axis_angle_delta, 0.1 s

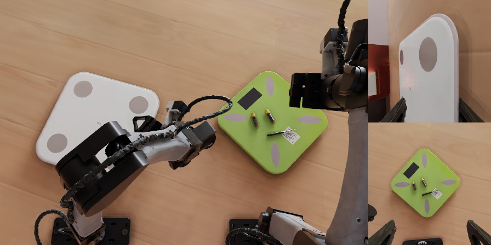R 267 -281 288, 41 -5 -91, -8 -100 2, 92. L 285 105 46, 61 61 -51, -17 -53 -83, 64. Camera -13 -12 849, 36 0 -93, 1 -100 0

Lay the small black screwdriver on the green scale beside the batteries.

right position: 0.4 0.4 1.4; rotation: 0.14 -0.57 0.81 4.3; gripper: 9.3
left position: -0.8 2.4 0.7; rotation: 0.94 0.27 -0.22 12.2; gripper: 6.5
